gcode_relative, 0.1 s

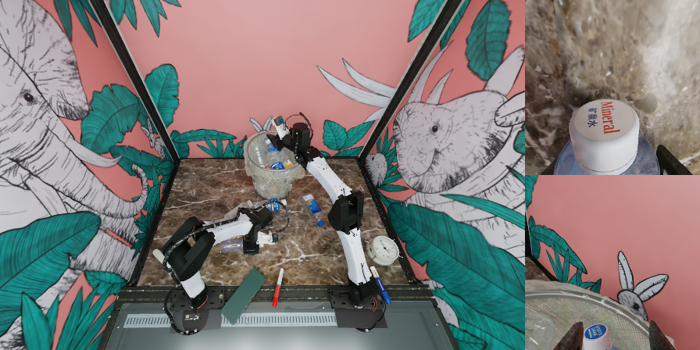R 622 6 316, 79 59 -17, 62 -76 21, 50. L 196 107 20, -3 3 -100, -100 -7 2, 64. Camera -101 61 890, 63 -1 -78, -1 -100 0

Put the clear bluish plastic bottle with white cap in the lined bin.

T1 G91 G1 X-7.2 Y-4.6 Z2.5 A-0.8 B0.7 C0.3 S50.7
T2 G91 G1 X0.1 Y0.3 Z4.6 A-0.1 B-0.2 C0.0 S54.0
